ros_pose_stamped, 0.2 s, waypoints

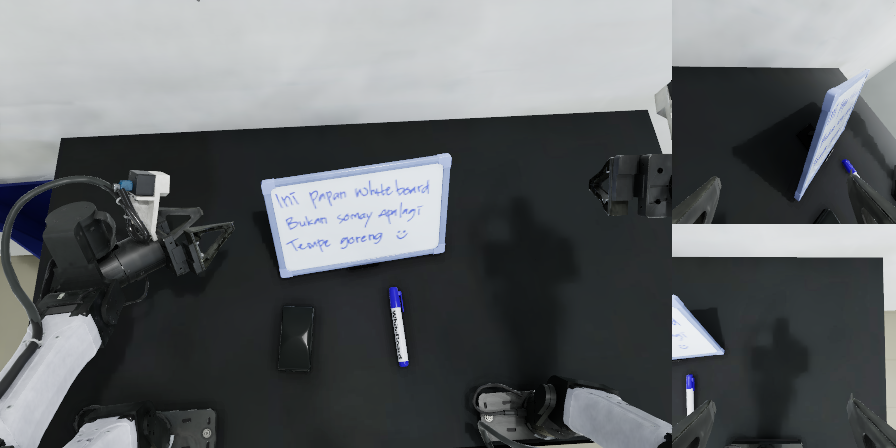R 267 -356 310, 45 -1 -89, -1 -100 0, 92. L 308 200 144, 55 -75 -36, -52 -65 56, 92. Camera 55 17 807, 34 -2 -94, -5 -100 0
right_pose: {position: {x: 0.2675, y: -0.3556, z: 0.3099}, orientation: {x: 0.972, y: -0.006, z: 0.234, w: 0.004}}
right_gripper: {position: 0.0918}
left_pose: {position: {x: 0.3082, y: 0.1997, z: 0.1444}, orientation: {x: 0.817, y: -0.124, z: 0.397, w: 0.400}}
left_gripper: {position: 0.0918}

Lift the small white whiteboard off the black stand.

left_pose: {position: {x: 0.3068, y: 0.1634, z: 0.1336}, orientation: {x: 0.762, y: -0.179, z: 0.379, w: 0.494}}
